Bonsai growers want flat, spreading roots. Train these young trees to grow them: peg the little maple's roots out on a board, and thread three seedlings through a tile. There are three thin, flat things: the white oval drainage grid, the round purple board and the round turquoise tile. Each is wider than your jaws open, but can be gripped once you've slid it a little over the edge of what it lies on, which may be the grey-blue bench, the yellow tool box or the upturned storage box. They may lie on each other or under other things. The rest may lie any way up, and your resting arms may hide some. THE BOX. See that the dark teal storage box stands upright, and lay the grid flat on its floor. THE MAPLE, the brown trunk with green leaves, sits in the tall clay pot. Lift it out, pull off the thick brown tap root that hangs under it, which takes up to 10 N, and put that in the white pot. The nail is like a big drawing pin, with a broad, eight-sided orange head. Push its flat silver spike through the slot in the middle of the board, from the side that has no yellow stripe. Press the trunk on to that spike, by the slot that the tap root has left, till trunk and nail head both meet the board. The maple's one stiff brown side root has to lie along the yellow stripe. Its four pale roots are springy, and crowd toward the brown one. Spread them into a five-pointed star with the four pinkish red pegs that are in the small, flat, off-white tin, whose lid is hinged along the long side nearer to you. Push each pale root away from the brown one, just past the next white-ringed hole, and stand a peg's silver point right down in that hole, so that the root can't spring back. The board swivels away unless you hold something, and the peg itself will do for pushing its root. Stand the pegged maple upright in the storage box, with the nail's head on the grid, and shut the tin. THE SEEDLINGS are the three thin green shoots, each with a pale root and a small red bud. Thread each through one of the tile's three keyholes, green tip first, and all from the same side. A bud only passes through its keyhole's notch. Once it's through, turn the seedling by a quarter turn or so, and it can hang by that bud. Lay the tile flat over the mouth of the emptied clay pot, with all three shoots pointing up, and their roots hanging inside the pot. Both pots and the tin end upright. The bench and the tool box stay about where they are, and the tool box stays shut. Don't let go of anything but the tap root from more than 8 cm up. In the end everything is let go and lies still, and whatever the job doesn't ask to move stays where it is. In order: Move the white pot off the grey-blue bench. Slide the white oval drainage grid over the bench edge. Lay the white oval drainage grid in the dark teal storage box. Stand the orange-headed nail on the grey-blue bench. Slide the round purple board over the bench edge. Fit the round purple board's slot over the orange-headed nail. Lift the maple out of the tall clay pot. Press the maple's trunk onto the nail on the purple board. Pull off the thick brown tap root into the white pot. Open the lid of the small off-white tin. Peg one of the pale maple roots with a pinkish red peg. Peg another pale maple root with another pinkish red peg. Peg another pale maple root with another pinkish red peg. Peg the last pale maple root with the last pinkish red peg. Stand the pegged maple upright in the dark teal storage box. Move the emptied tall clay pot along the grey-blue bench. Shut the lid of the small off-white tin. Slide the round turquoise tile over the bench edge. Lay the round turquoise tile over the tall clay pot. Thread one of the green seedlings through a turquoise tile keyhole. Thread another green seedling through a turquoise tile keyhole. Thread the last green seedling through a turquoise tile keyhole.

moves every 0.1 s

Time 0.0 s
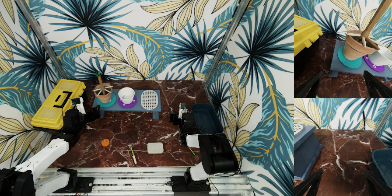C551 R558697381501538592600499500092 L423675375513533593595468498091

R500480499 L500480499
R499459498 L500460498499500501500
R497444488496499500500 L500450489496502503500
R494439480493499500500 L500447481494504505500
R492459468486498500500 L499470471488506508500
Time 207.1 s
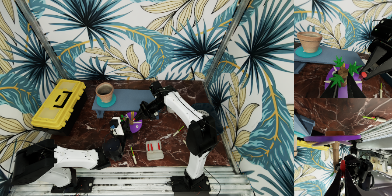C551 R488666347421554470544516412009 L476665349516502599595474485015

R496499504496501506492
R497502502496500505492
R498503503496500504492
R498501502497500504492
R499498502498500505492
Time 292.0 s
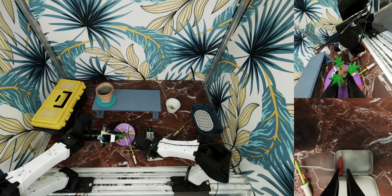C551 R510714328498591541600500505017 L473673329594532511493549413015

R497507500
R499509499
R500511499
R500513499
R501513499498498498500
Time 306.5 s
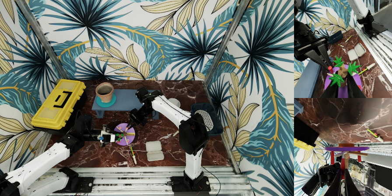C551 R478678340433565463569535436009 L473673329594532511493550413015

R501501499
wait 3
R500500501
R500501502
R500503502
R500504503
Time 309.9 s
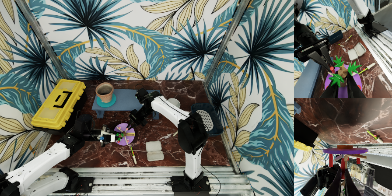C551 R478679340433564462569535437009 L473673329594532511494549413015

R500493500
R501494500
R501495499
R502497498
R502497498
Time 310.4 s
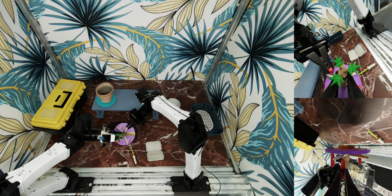C551 R478678341433564463569536437009 L473672329594531511494550414015

R502497498
R502497498
R502498497
R502499497
R501499497
R501499498 L500502501
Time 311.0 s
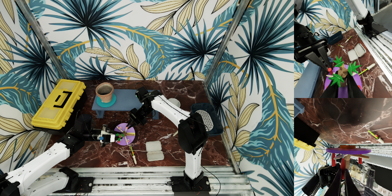C551 R478678341433565463569536437009 L473672329594531511493550414015

R501499498 L500502501
R500499498 L500502501
L499502501
L499502501
L500502501
R500498499
R500497498
R500496498 L499502502
R500495497 L499502502
R501495497
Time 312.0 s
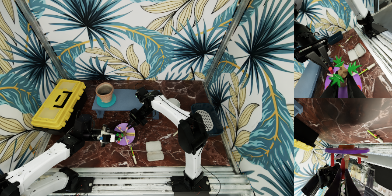C551 R478678341434565463569535437009 L473672329594531511493550414015

R502496497
R502496497
R502496497
R502496497
R502496497
R502496497
R502496497
R502496497
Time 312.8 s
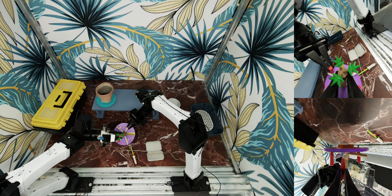C551 R479678341433565463569535437009 L473672329594531511494550414015

R501497498
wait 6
R500501501
R500502501
R499504502
R499505503
R500506504
R500508504
R500509504
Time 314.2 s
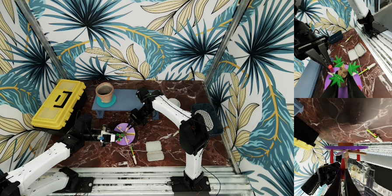C551 R479677340433565463569536437009 L473673329594532511494550413015

R499510505
R499509505
R498509505
R498509505
R498509504
R498509504
R498509505
R498508504
R499506503
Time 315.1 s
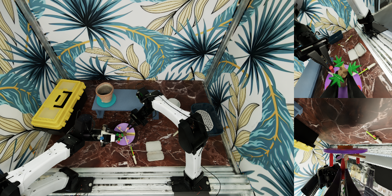C551 R479679341433565463569535437009 L473673329594532511494549413015

R499502502
hold
L500498499
L501498499
L501498499
L500498500
L500498500
R500498500 L500498500
R500497498 L501498499
R500495498 L500498500
R500494497 L500498500
R499494497
R498495498 L501498499
R498495498 L501498499
R498494498 L500498499
R499494498
R499494498
R499495499
R500495500
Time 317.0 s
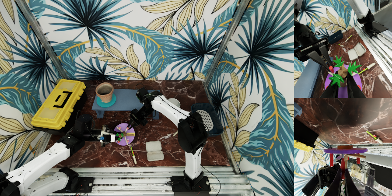C551 R479679341433564462569534436009 L473673329594532511494549413015

R500495500
R500496500
R500497499
R500497499
R500497499
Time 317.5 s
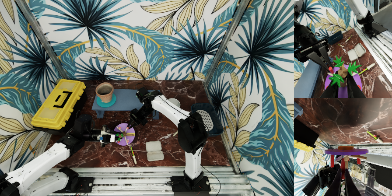C551 R479679341433565463569534436009 L473672329594531511493550413015

R500497499
R500497499
R500497499
R500498499
hold
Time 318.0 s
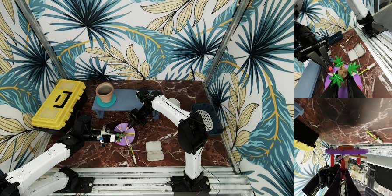C551 R479679341433565463569535436009 L473672329594531511493550414015

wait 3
R500502500
R500504502
R500506503
R499508504
R499509504
R499511506
R499511505
R499511505
R499511504
R499511504
R499511504
R499511504
R499511503
R499510502
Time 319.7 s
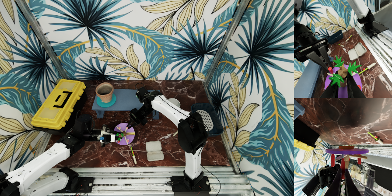C551 R478679342433565464569536437009 L473673329594532512494550414015

R500508501
R501506500 L501498499
R501503499 L501498499
R501501499 L501498499
L501498500
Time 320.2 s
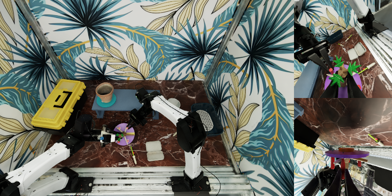C551 R478681342433565463569536437009 L473673329594533512494549413015

R502500499 L501498500
L501498500
L501498500
L501498500
L500498500
L500498500
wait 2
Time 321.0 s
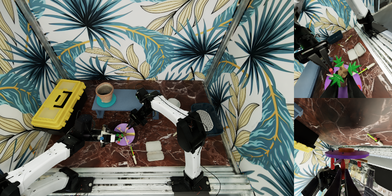C551 R478681342433565463569535437009 L473673329594532511493549413015

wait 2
R500502500
R500503501
R500505502
R501507502
R500506501
R500504500
R500503500
R500502500
R500502500
R500502500
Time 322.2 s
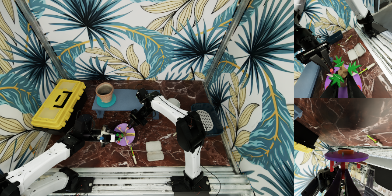C551 R479682343433564463569535437009 L473673329594532511493549413015

R500502500
hold
hold
hold
hold
R500501501500500499514
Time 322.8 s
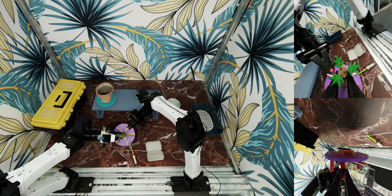C551 R478683343433564462569535437010 L473673329594532511493549413015

R500501501500500499508
R500501501500500499505
hold
hold
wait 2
R503495502
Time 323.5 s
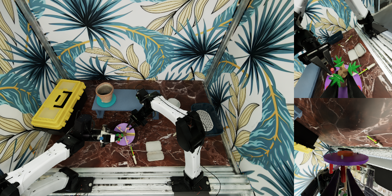C551 R478683343433564463569535437017 L473672329594531511494550413015

R507490504
R514484507
R520478509
R520479508507497500524
R518483504513495498524
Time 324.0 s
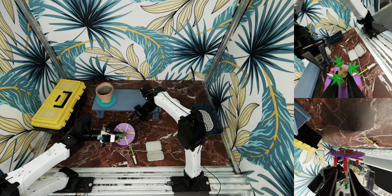C551 R484679348434567466569537438033 L473672329594531511494550414015

R515487501518493497513
R514483502523492497500
R513477503527492497500
R513475504529492498500
R513478505529492498500
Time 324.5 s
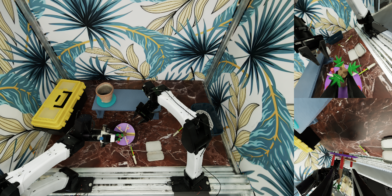C551 R489676351440578479576547455040 L473673329594531511494550414015

R512482505529492497500
R510484506529491497500
R509483507529491497500
R509482509530491498500
R509481509531492498500
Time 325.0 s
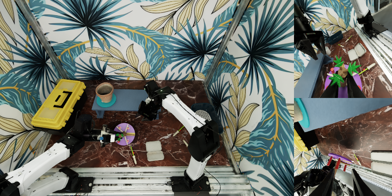C551 R494674354446584499583552478040 L473673329594531511494550414015

R509480510531492498500
R508478511532491498500
R507477512532491498500
R507477512532491498500
R505478511530492499500 L504490511497496499490
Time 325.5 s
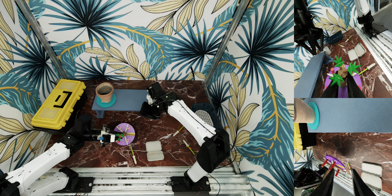C551 R499671357450584520586550503040 L473673329594532511494550413015

R504478511528493500500 L508480521494493498490
R503478511525494500500 L510471530493490497490
R502477510525494500500 L512469535492487496490
R502477510525493501500 L513472536491486495490
R502477508524493501500 L514476537490486495490
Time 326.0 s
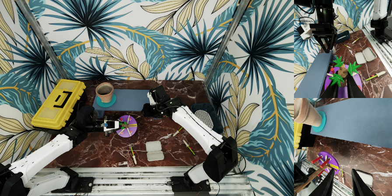C551 R502669360451580536587544521040 L477664341593530520506541409015

R502475509525493501500 L514477540490485495490
R503474510525494501500 L514476542491484494490
R503475510525495501500 L514476540493484494490
R504474510525495501500 L514479541492483494490
R504474511526494501500 L514481543492483494490
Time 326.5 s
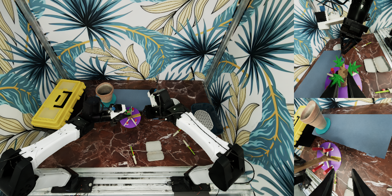C551 R504666362451572549586534537040 L483658356590530532523528407015

R503473510525494501500 L513483541493484494490
R503472510526494501500 L513486543493483494490
R505471511527495502500 L514487543492482493490
R505472511525495502500 L513487540493484493490
R505470511525495502500 L512490540494484493490
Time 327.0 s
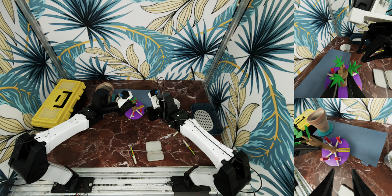C551 R506664364449562559584522550040 L488657371584532544541516410015

R504469511524495502500 L510492537495485493490
R504471508523495502500 L510492534496486494490
R502472506521496503500 L509492528497488494490
R501472505519496503500 L507492523498490495490
R501473505518496503500 L506493520499491495490
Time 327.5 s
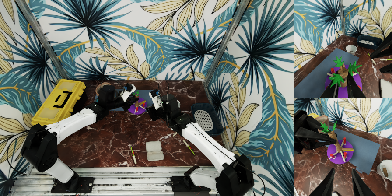C551 R508662367447553566582511556040 L491659382579533552553507415015

R502473504517497504500 L505494517500492496490
R502475503516497504500 L505494515500493496490
R500475501514497504500 L505493513501494496490
R500475501514497504500 L505492513502495496490
R500476501513497504500 L506492513502495496490
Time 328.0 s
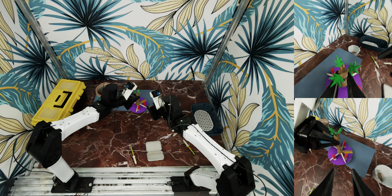C551 R509661368447547570581504559040 L492661386576534555558503419015

R500477500513497504500 L506492513502495496490
R499477499511497505500 L505490510502496496490
R498478498510497505500 L504489507503497497490
R498478498508498505500 L503488505503498497490
R499479498508498505500 L503488505504498497490
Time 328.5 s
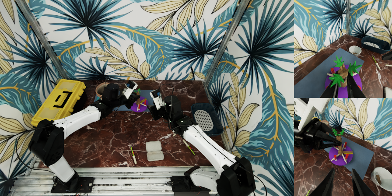C551 R509660369446544572580501560040 L492661387575534557560502420015

R499480498507498505500 L503490504503498497490
R499483498506499505500 L503490504503498497490
R498488499504499503500 L502491504503498498490
R498496499 L502493503503499498490
L501496502
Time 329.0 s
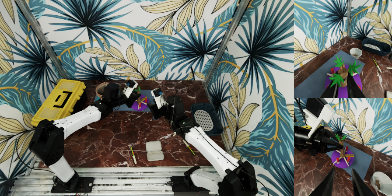C551 R509654369443537573579501561040 L493659388575531559561503421015

R500502500
R500503500
R500502500 L500502499
R500502500 L500503499
R500502500 L499503499
R500502500 L499503499
L500503499
L500503499
L500503499
L500503499
L501509500498501501490
L503515502496503502490
L503519502496503502490
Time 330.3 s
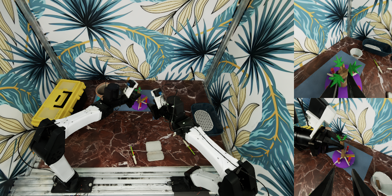C551 R509654369443537573579501561040 L494661389575531558561502421015

L503518501496504502490
L500511501497503501490
L499506500
L499506499
L498508499498501501490
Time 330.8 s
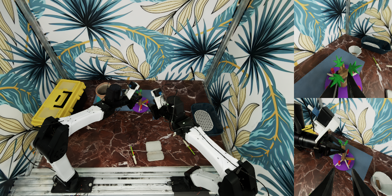C551 R509655369443537573579501561040 L495664389576534555559501419015

L498511499498501502490
L497513499497501502490
L497516499496501503490
L496518499496501503490
L496521498495501504490
L496523498494501504490
L496523497494501504490
L496523497494501504490
L496523497494500504490
L496523497494501504490
L496519498495500504490
L497516498496501503490
L497512498497500503490
L497508499498500502490
L497505499
L498502499500500501490
L498502499
L498502499
L497502499
L498502499
L498502499
L498502499
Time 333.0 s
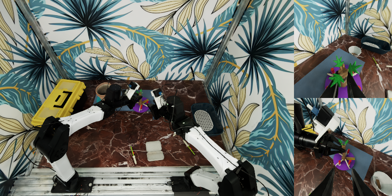C551 R509655369443537573579501561040 L495664389577533555558501419015

L498502499
L498502500
L498502500
L498502500
L498502500
L498502500
L498502500
L498502500
L498502500
R492505511 L498502500499500501526
R484511523 L498502500499500501526
R481511529 L498501500499500500520
R478503533504501502500 L496492496
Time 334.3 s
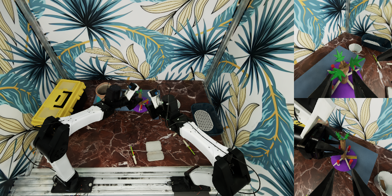C551 R506665374445545570579502561040 L494667389576536554558500419040

R475491535508501503500 L493485491503501497500
R480482528510500504500 L493484492503501497500
R488480518509501504500 L490477490504501497500
R495478509508501503500 L489475489504501497500
R497478506507501503500 L485478485503502497500
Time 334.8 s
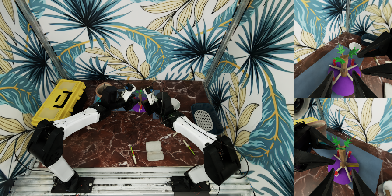C551 R501666381444542572579501561040 L489665385575536555559501419040

R497481505506500503500 L484480484503502497500
R497481504506500503500 L482478489501500498492
R497484503505500502500 L481475493499498500492
R498488502503500501500 L476472500496495501500
R499493501 L472469504494493502500
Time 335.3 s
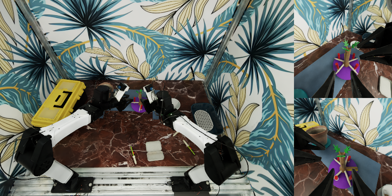C551 R500662382444538573579500561040 L480661383572540557562499422032

R501497500 L467466510493490502500
L464467512492489503500
R501501499 L467474510492489503500
R501501499 L465480510491489503500
R501501499 L464485511490489504500
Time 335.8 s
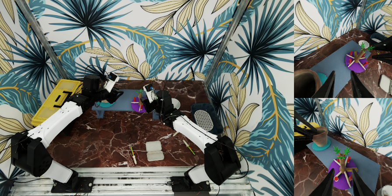C551 R500661382444537574579500561040 L465652388561549562573496431032

R501501499 L467487511490489503500
L466490514490489503500
L466498515488488503500
L471504514488490503500
L469505515488489503500
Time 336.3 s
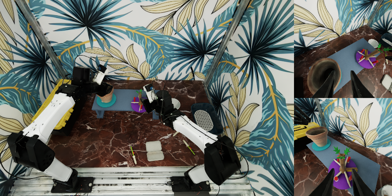C551 R500661382444537574579500561040 L450648393549559564582493443032

L467504516488489503500
L472502515490490502500
L469504516490489502500
L469508515489489502500
L474507514490490501500
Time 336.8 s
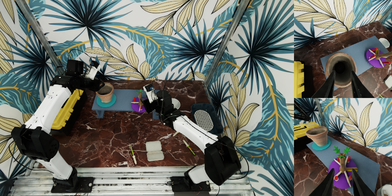C551 R500661382444538574579500561040 L437649399538568562589491456032

L476509515491490501500
L480510513491491501500
L483508513493492501500
L485507512494493500500
L489507510495494500500
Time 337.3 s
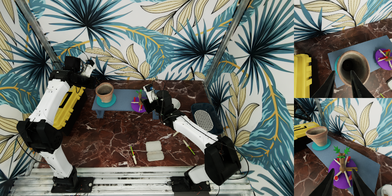C551 R500661382444538574579500561040 L429653402530575558593490465032

L492505511496495499500
L494505511497495499500
L494504511498495499500
L494504511498495500500
L494503512498496500500
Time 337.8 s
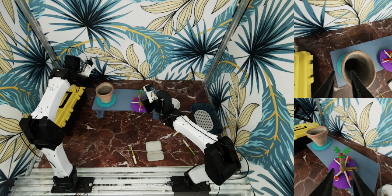C551 R500661382444538574579500561040 L426655404528578556594489469032

L495503512499496499500
L496503510499497499500
L498502507499497499500
L500501507
L501499507
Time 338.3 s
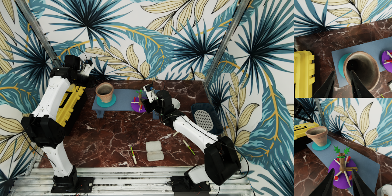C551 R500661382444538574579500561040 L425656405526579555595489471032

L501499507
L501499507
L501500506
L501500504
L501499502
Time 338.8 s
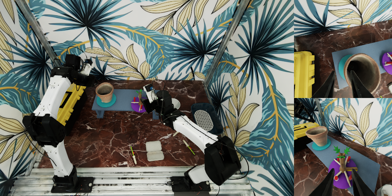C551 R500661382444538574579500561040 L425656407526579556595488473032

L501498501
L501498501
hold
hold
hold
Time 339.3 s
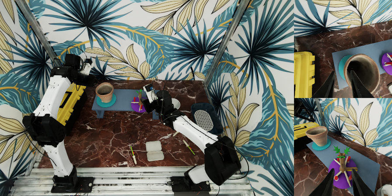C551 R500661382444538574579500561040 L425656407526579556595488473032

hold
R495503505500500499500
R489505511499500497500
R486507515
R485509517
R488512514
R492509510
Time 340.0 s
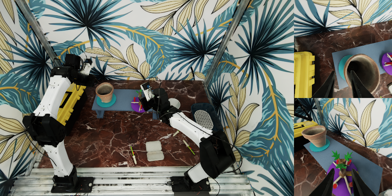C551 R497663386445540573580499561040 L425656407526579556595488473032

R491506509
R491504509
R490505511
R490505512
R489505512
